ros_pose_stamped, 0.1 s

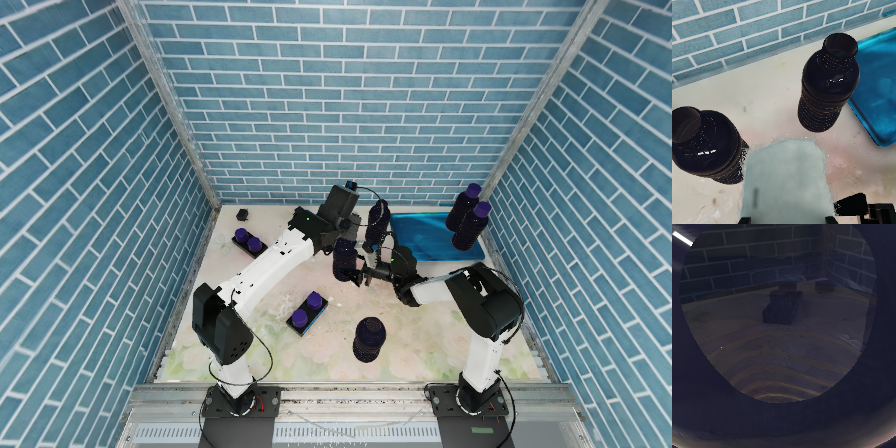R 366 16 129, 39 91 -15, 92 -39 -2, 74. L 405 24 284, 71 -29 -65, -38 -93 0, 34. Camera -115 70 882, 65 -2 -76, -1 -100 2
right_pose: {position: {x: 0.3664, y: 0.0164, z: 0.1286}, orientation: {x: -0.636, y: -0.412, z: -0.540, w: 0.365}}
right_gripper: {position: 0.0740}
left_pose: {position: {x: 0.4053, y: 0.0238, z: 0.2842}, orientation: {x: 0.891, y: -0.174, z: 0.412, w: 0.080}}
left_gripper: {position: 0.0341}

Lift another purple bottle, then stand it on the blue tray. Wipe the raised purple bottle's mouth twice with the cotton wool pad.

right_pose: {position: {x: 0.3673, y: 0.0168, z: 0.1315}, orientation: {x: -0.633, y: -0.412, z: -0.544, w: 0.366}}
right_gripper: {position: 0.0340}
left_pose: {position: {x: 0.4078, y: 0.0187, z: 0.2862}, orientation: {x: 0.885, y: -0.176, z: 0.423, w: 0.085}}
left_gripper: {position: 0.0000}
